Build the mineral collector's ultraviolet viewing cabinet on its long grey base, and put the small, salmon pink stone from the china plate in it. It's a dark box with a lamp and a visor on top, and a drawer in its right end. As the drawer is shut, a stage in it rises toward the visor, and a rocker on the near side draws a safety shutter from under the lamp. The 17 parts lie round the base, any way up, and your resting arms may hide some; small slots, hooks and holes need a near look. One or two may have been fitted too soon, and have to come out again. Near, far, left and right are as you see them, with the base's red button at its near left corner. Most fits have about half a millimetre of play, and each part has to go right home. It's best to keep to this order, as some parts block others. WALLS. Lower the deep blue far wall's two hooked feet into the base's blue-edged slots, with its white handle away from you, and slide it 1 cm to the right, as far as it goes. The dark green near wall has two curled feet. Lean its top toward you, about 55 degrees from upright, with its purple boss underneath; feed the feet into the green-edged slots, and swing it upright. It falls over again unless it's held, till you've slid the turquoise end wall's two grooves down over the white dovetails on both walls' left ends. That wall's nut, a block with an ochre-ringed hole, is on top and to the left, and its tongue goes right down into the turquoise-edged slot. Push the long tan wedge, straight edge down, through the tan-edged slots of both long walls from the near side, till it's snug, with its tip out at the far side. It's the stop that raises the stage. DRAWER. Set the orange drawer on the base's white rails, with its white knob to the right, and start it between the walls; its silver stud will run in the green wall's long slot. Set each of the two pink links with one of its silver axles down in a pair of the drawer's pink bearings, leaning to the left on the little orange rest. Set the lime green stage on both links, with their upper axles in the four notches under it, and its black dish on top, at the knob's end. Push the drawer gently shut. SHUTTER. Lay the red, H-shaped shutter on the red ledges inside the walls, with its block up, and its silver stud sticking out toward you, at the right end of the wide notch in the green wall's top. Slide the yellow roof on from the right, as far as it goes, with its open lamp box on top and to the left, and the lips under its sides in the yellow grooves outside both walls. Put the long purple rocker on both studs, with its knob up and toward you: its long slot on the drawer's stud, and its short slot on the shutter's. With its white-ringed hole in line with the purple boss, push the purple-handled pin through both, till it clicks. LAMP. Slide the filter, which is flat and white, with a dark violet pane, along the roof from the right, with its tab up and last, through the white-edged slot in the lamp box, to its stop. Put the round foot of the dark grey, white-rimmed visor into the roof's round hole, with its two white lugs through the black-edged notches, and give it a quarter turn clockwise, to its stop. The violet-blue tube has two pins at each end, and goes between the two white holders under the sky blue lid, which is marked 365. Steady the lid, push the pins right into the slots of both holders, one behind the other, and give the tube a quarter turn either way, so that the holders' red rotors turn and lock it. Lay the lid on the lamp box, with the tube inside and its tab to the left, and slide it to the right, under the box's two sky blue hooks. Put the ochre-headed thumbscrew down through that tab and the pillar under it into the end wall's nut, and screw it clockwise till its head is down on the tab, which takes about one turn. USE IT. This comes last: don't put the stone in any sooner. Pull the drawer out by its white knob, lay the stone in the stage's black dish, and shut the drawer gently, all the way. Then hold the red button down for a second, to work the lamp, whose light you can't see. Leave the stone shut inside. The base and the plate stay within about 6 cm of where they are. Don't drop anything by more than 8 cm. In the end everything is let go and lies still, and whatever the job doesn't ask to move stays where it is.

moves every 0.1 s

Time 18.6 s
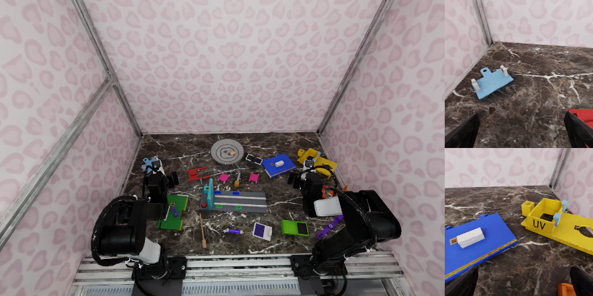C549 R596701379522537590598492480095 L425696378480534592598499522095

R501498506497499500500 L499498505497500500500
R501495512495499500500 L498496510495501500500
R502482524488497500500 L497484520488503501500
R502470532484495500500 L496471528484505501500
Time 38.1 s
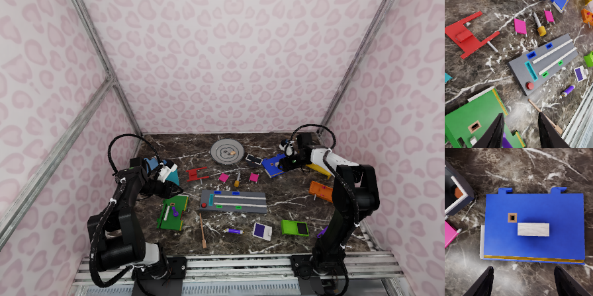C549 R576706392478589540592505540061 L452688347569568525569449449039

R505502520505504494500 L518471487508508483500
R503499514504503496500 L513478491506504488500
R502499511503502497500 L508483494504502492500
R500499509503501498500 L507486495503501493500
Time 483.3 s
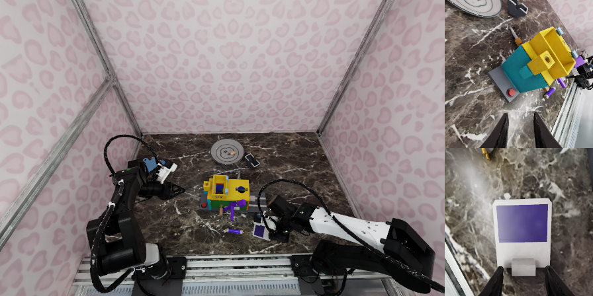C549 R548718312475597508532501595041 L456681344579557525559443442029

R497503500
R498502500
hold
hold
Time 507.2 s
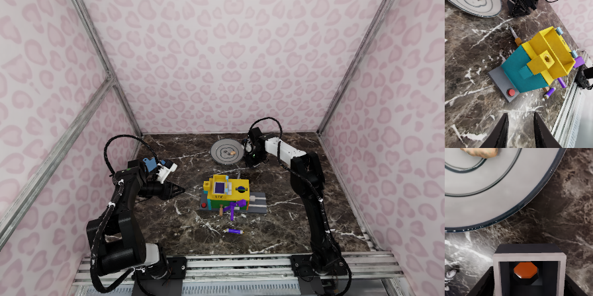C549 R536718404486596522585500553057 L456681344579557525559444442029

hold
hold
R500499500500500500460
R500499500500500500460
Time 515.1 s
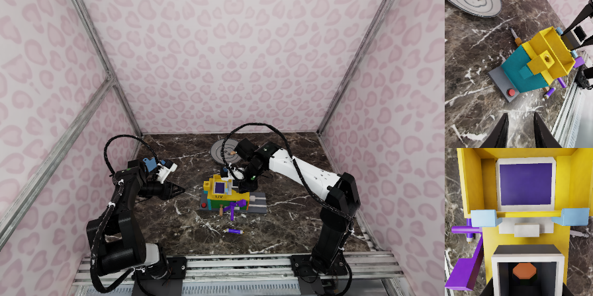C549 R515685348471596502506500600040 L456681344579557525559444442029

R502495500
R501495500
R501495500
R501495500
R502495500
R502495500
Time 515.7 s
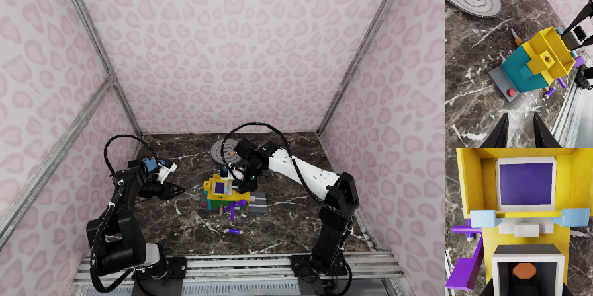C549 R515685348471596501506501600040 L456681344579557525559444442029

R501495500
R501495500
R501495500
R501495500
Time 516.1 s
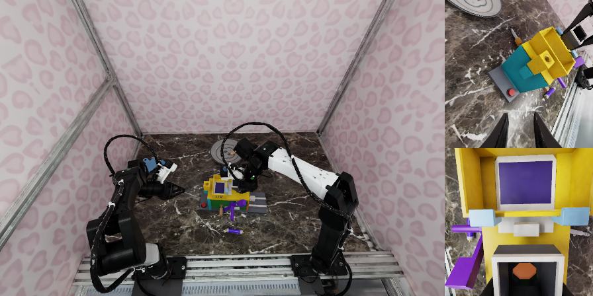C549 R516685348473596501507501600040 L456681344579557525559444442029

R501495500
R498494501
R497494500502500503490
R497495500502500503490
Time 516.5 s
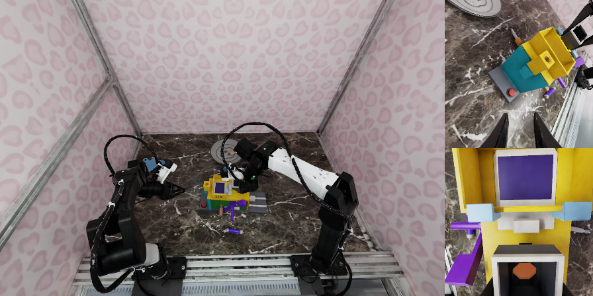C549 R517685348474597501507501600040 L456681344579557525559444442029

R497495501502500503490
R498495501501500503490
R498495500
R498495500
R498496499
R498496499
R498498499
hold
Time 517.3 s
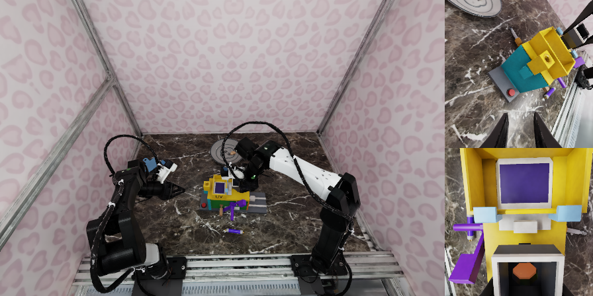C549 R516683348472596502507500600040 L456681344579557525559444442029

R500502499
R501502499
R501502500
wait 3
R501501502
R502501503501501500490
R502501503
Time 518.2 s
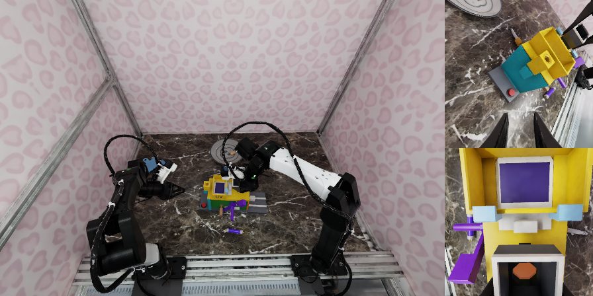C549 R516684348472596502507500600040 L456681344579557525559444442029

R501501502
hold
hold
hold
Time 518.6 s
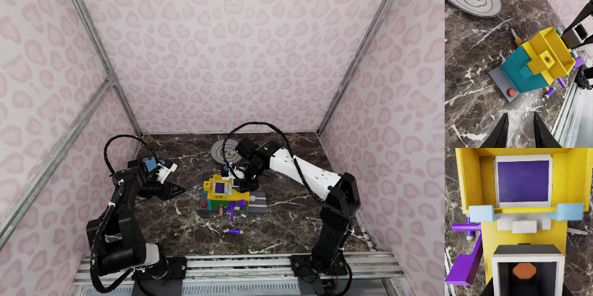C549 R516684348471596502507500600040 L456681344579557525559444442029

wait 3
R501500501
R501501501
R502502500
R502502500
R501502501
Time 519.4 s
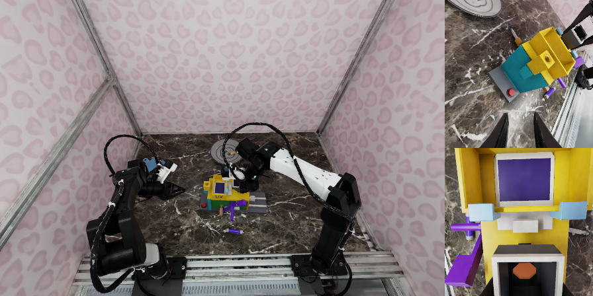C549 R516685348471596502507500600040 L456681344579557525559444442029

R500502502
R500503502
R500505501
R501506501
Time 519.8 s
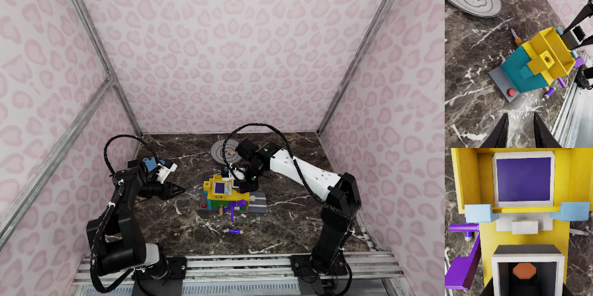C549 R516686348471596502507500600040 L456681344579557525559444442029

R501505501
R501504500
hold
hold
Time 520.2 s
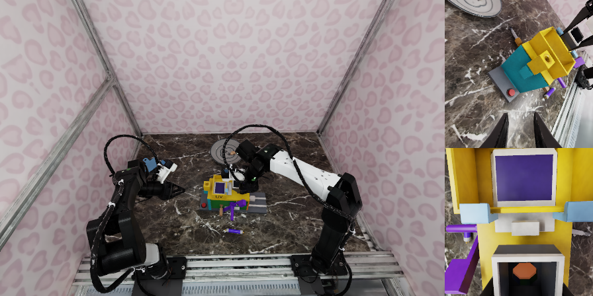C549 R516687348471596503507500600040 L456681344579557525559444442029

hold
hold
R500501504499514499490
R500501507499527499490
R501501507499537499490
